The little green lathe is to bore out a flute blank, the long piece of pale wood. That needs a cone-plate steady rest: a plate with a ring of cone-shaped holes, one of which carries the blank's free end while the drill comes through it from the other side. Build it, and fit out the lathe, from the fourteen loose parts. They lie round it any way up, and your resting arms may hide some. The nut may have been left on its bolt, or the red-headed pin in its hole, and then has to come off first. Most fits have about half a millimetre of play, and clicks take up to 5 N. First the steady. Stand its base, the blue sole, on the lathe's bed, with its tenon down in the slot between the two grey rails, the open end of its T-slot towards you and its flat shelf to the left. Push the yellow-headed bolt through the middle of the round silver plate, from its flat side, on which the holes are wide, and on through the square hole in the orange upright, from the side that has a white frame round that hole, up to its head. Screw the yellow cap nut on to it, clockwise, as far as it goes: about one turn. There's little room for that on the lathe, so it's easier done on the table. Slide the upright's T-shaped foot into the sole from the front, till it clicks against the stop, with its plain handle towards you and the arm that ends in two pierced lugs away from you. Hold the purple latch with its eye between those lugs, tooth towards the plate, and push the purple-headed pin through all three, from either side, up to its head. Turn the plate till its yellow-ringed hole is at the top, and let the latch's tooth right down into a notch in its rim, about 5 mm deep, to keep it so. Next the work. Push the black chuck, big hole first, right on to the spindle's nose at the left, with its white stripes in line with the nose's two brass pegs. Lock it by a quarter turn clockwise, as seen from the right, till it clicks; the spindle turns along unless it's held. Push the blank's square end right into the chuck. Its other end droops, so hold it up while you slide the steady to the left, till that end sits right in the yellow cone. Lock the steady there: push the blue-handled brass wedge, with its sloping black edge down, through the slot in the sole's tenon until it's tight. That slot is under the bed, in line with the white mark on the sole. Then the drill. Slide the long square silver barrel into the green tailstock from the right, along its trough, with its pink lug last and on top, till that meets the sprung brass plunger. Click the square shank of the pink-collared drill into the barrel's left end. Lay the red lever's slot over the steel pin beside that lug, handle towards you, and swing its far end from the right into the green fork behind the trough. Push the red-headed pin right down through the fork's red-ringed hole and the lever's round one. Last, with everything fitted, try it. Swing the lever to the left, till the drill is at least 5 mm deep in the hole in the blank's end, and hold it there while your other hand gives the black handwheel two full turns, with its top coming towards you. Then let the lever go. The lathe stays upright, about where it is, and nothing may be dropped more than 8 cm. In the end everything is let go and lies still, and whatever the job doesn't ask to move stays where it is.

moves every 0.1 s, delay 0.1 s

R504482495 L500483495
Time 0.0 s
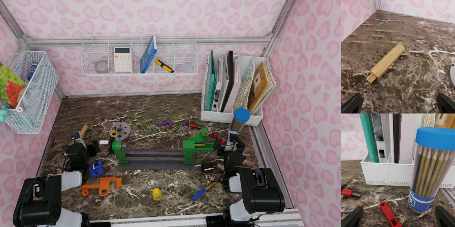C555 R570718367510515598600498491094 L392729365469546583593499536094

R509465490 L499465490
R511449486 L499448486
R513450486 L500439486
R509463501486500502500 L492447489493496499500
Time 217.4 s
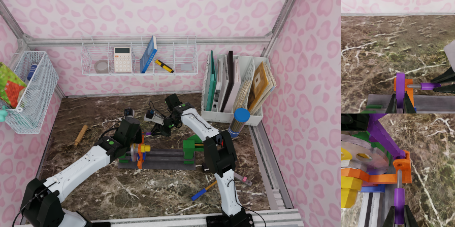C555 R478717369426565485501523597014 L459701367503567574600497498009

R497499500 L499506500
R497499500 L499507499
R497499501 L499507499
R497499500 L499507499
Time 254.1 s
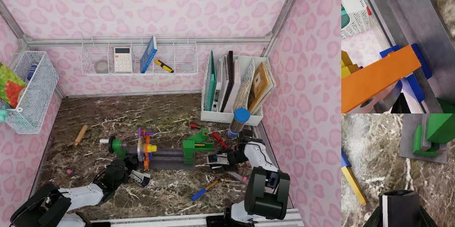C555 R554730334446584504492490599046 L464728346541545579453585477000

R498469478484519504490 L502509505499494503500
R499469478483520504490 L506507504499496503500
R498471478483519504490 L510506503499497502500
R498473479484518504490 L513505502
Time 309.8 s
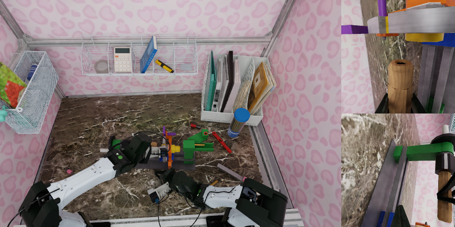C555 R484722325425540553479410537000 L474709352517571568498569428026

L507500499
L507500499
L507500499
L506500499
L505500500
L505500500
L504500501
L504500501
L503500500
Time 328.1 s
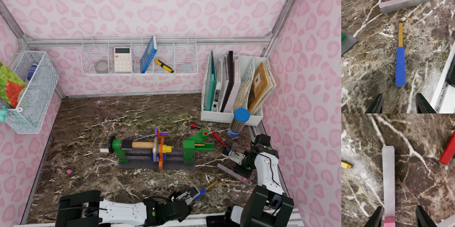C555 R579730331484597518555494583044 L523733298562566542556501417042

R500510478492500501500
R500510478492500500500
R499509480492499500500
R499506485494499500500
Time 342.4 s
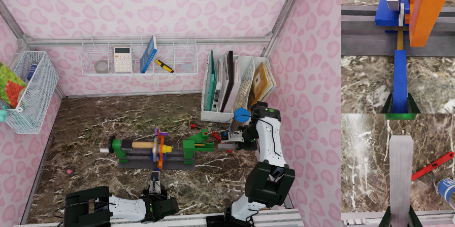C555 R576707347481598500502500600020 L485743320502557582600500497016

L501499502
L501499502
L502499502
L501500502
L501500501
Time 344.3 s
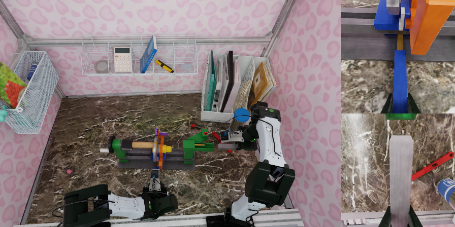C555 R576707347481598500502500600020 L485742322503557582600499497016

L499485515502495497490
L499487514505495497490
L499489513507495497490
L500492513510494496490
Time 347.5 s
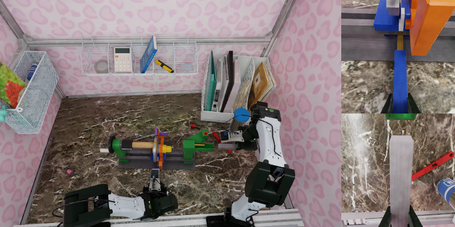C555 R576707347481598500502500600020 L485743323503557582600499497016

L501497505501499499490
L500495508503498499490
L499493510504497499490
L499491513505496498490
L498489516506495497490
L498486518507494497490
L498485518505495497490
L498483518502494497490
L498485517505495497490
L498487516508495496490
L498490515511495495490
L498492515514495495490
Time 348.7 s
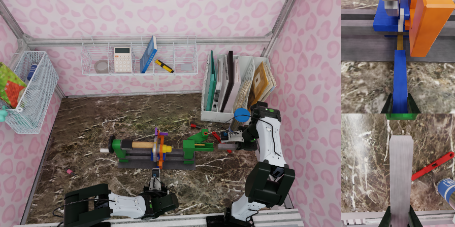C555 R576707347481598500502500600020 L485742323502557582600500497016

L498489516511495495490
L497485516506495495490
L497483516503495495490
L497482515501495496490
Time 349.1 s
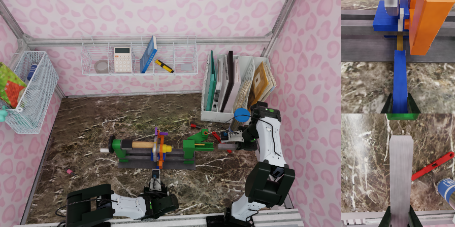C555 R576707347481598500502500600020 L485743323502555583600500497016

L497484515503495496490
L497486514506495496490
L498490511505497496490
L498492509504497497490
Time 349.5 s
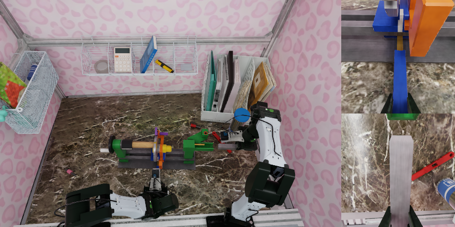C555 R576707347481598500502500600020 L485743323502556583600500497016

L498494508502498497490
L499496506501499498490
L499498503500500498490
L499500502499501499490
hold
hold
hold
L499500502
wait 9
L498498505501499499490
L497496508502498499490
L497494510503497498490
L497492512504496498490
L497490515506496498490
L497488517507495498490
L497487517505495497490
L498486517504495497490
L498489516507495497490
L498491515511495497490
L498490516509495497490
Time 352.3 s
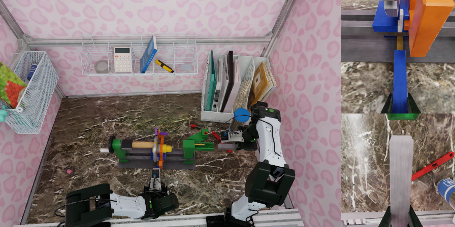C555 R576707347481598500502500600020 L485743324502556583600500497016

L497488516507495497490
L498490513504496498490
L498492511503497498490
L499494509502498499490
L499496506501499499490
L500498504500500500490
L500500503
L500500503
L500499503
L500499503
L500500503
L500500503
L500499503
L500499503
L500500503
L500500503
L500499503
L500500503
L500499503
L500499503
R497501501 L500500503
R494502502 L500500502
R495503502 L500500502
R493504502 L500500502500500500514
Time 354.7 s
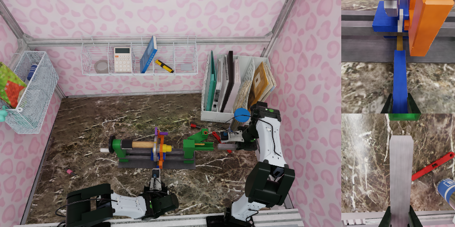C555 R576707347481598500502500600020 L485743324502555583600500497016

R492504503 L500500502500500500513
R492503504 L500500502500500500521
R492503504500500500490 L498502498500501503510
R494502504 L497503495499502504506
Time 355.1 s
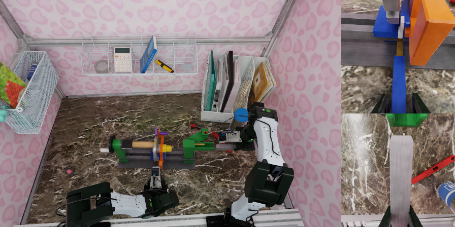C555 R574708347481598499502501600020 L486742326502554584600497499035

R496502503 L497504495499502504500
R497502502 L497504496499502504500
R498501502 L497503497499501503500
R498502502 L497503497
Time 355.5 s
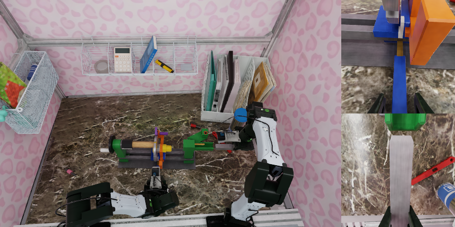C555 R573708347481598500502501600020 L485742326502554584600498499038

R498502502 L498503498
R498502502 L499502498
R499501501 L499502499
L499502499
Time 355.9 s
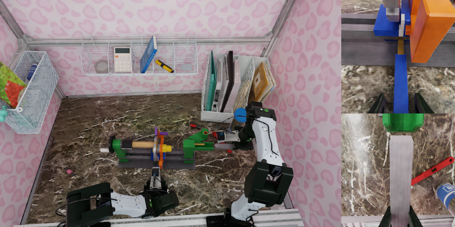C555 R573708347481598500502500600020 L485742325501555584600500498038

L499502499
hold
hold
hold
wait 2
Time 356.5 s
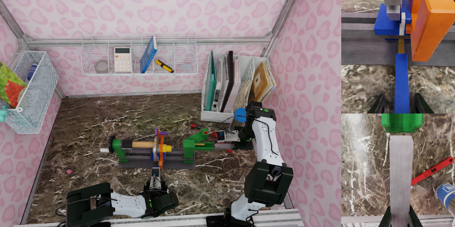C555 R572708348481598500502500600020 L485742325501555584600500498038

hold
L500496494
L500492488
L499488483
L499482482
L490471484499494495500
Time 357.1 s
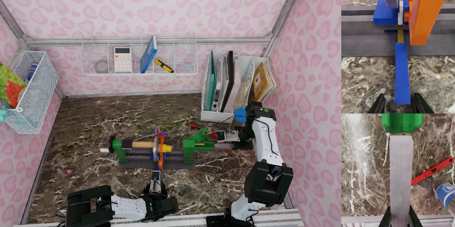C555 R572708348481598500502500600020 L484744320501557582600503496038

L482461485497490492500
L477459488496488491500
L469464495495485493500
L461472501493484496500
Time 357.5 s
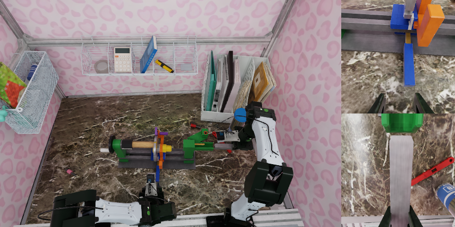C555 R572708348481598500502501600020 L480735315500559581600497503038

L457477505492483497500
L454479508491483497500
L452481510491483498500
L452485509491484499500
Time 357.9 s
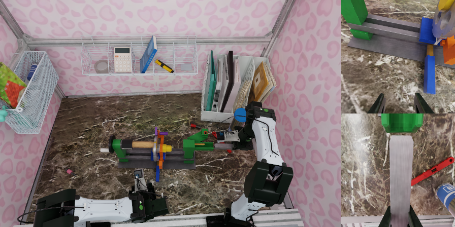C555 R572708348481598500502501600020 L469728316490563577598494518038

L450490508490485501500
L449493507490485502500
L450495506489486502500
L450496505489486501505
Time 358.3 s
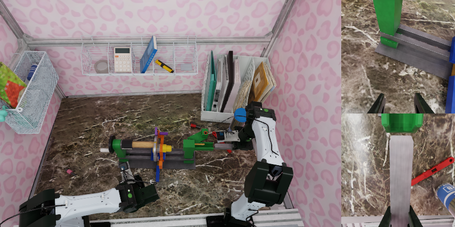C555 R572708348481598500502501600020 L455725320478569569594494535038

L450498504489486501505
L453498502489488502500
L454500501488489501500
L454501501487489501500
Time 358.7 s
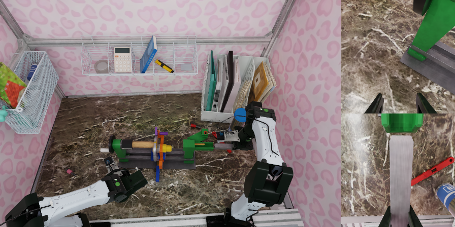C555 R572708348481598500502501600020 L440724323468574559586497551042

L457502500488490500500
R498499500 L458503499488490499500
R497499500 L458504498488490497500
R496498500500501501490 L461504498488491497500
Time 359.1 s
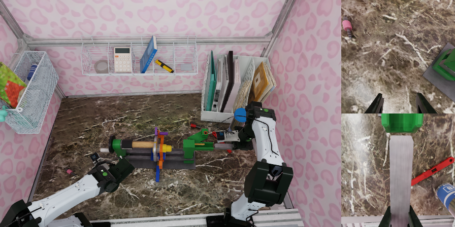C555 R572708348481598500502501600020 L425725324460580545577502564042

R495498500 L462504499489491495500
R494498500 L463505501490492494500
R494498500 L464505502491492493500
R494498500 L465505505494493492500
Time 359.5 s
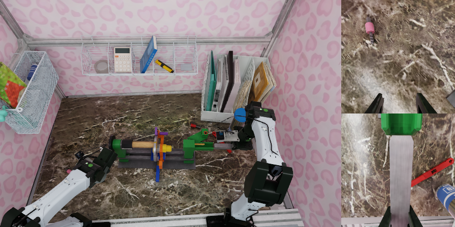C555 R572708348480598500502501600020 L410727324457585530565507575042

R495498500 L466505508496494491500
R495498500 L466505510497495491500
R495498500 L467507512498496491500
R494498500 L470507513500498492500
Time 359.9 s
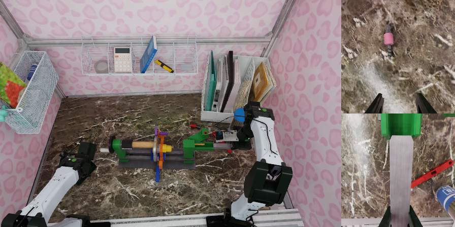C555 R571708348480598499502501600020 L397729324459589519555508583042

R495498500 L474505515502499493500
R494498500 L480501516503500494500
R494498500 L484502515504501495500
R493498500 L487501515504501496500
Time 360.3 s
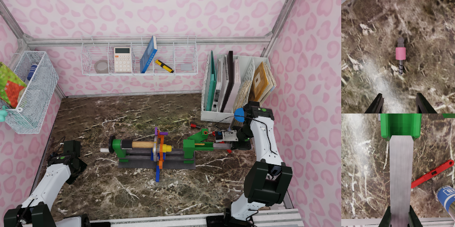C555 R570708348480598499503501600020 L387733325463592514550507586042

R493498500 L489498515505501497500
R493498500 L491498513505501497500
R492498501 L492498513505501497500
R492498501 L491497512505500498500
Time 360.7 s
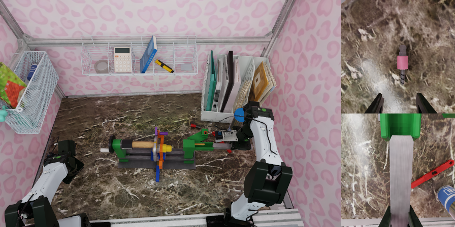C555 R570708348480598499503502600020 L384735326465593514550506587042

R493499500 L492498511504500498500
R495499500 L492498511504500498500
L493497510504500498500
R504499499 L495495510505500499500
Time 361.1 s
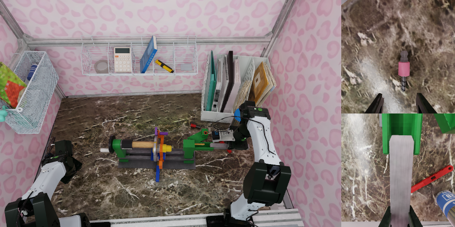C555 R567708348479598499502502600020 L381736326466593514549505587042

R504499499 L497494510505501499500
R504499499 L499493509504501499500
R504499500 L499494508504501499500
R504499500 L499494507504500499500
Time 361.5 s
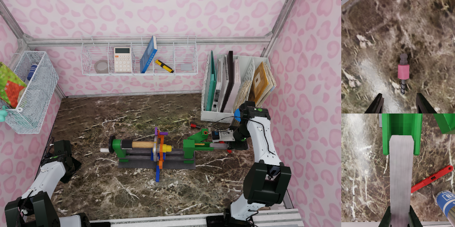C555 R567708348479598499502501600020 L381736327466593515549504587042

R503499500 L498494507504500499500
R503499500 L498494506503500500500
R502499500 L499494506
L500495505
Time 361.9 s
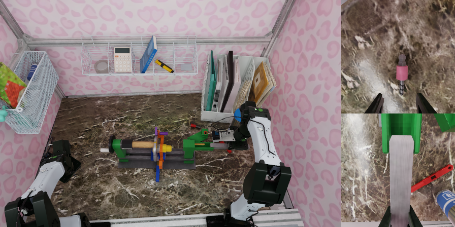C555 R567708348479598499503501600020 L380736328467593516549502587042

L500497502
hold
hold
hold
R497498500500499499490 L496508503
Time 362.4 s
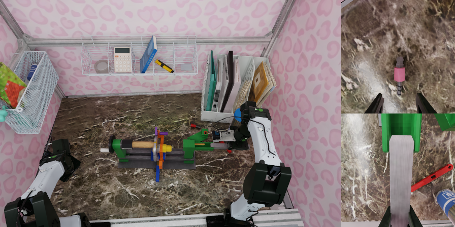C555 R567708348479598499503501600020 L380735329467593517549501587042

R494498501500499498490 L493515506
R493497501 L492519506
R490498501 L492524503
R489498501 L494524500
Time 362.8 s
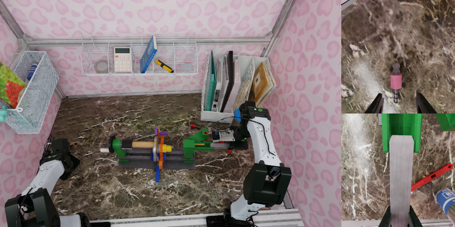C555 R567708348481598500502501600020 L378736332466592519549500587042

R488498501 L495523498
R488499501 L497522496
R488499501 L497520495
R488499501 L498518494
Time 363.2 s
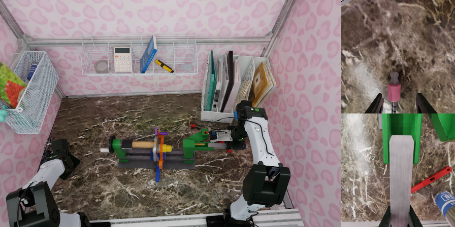C555 R565707348481598500502501600020 L376740333466592520549499587042

R488500501 L499517493497500499500
R488500501 L499516493497500498500
R489500501 L500515492497500498500
R492500501 L500514492496500498500
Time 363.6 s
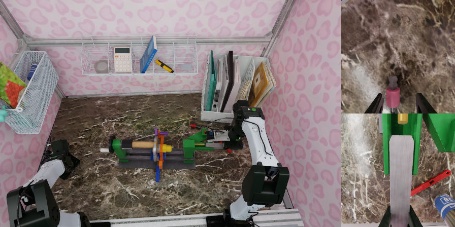C555 R562707348482598500502501600020 L376741334466591521549498587042

R495500501 L502514491496500499500
R496501501 L502514490496500499500
R496501501 L502514490496500499500
R496500501 L502513490495500499500
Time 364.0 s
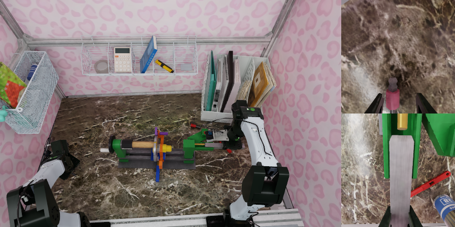C555 R561707348482598500502501600020 L376742334466591522549498587042

R497501501 L501510492496500499500
R498501501 L500506495
L500503497
hold
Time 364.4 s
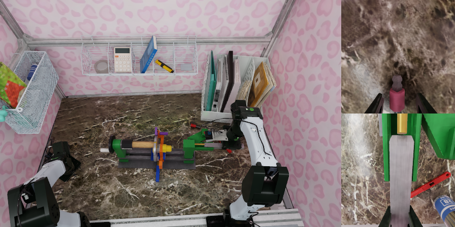C555 R560707348482598499502501600020 L376745332467592519550500587042

hold
hold
R497501500 L499501499500500500494
R494502500 L499502498500500500494
R491501501 L500502498500500500488
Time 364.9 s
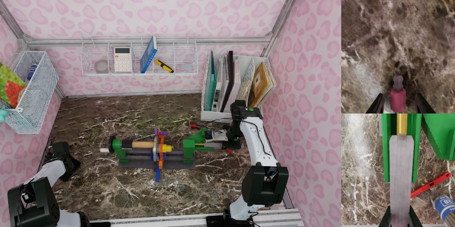C555 R560707348482598499502501600020 L376745332467593519550500587039

R491500501 L500501499500500500491
R491500500 L500500500500500500487
R491500500 L501500500500500500492
R492500500 L501500500500500500476
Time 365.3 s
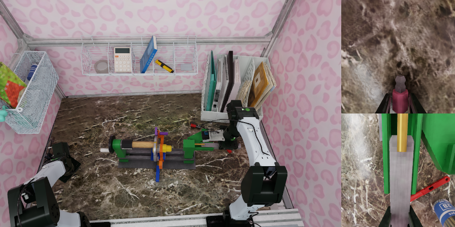C555 R557708348482598499502501600020 L376745331467593518549501587023

R492500500 L501500500500500500479
R494500500 L501500500500500500483
R495500500 L501500500500500500484
R497500500 L501500500500500500484
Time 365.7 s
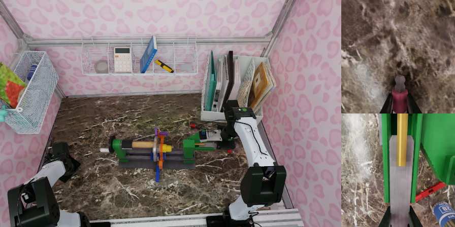C555 R554708348482598499502501600020 L376745331467593518549501587018

hold
hold
hold
R500500500500500500514 L500487500
R500500500500500500512 L499475500
